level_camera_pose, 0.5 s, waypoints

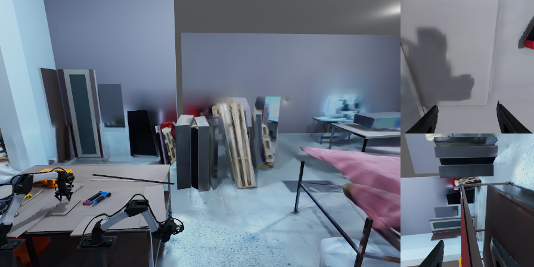R -233 1037 1260, 3 11 99, -3 99 -11, 54. L -1171 945 1408, 1 100 1, 100 -1 -1, 69. Camera 1041, 0 24 97, 100 0 0
R442759565503511599497599489054 L207736602501600501600499499069

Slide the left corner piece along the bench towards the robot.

R442759565503511599497599489053 L201744631500598522600500499070
